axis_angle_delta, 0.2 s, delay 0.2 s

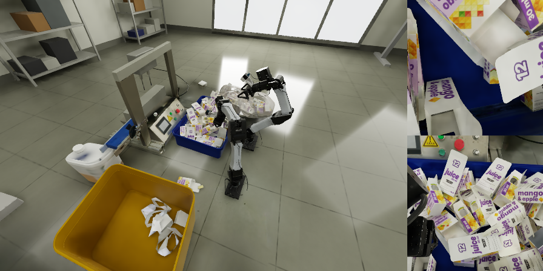R 143 -224 440, 85 -2 -53, 2 -100 7, 95. L 254 -117 202, 19 -26 -95, -4 -96 26, 63. Camera -44 810 1017, 30 -65 -70, -91 -42 0

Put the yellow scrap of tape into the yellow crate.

right position: 0.0 0.0 0.0; rotation: -0.10 -0.49 0.87 0.1
left position: 1.7 2.8 0.7; rotation: 0.24 -0.16 0.96 2.0; gripper: 6.3
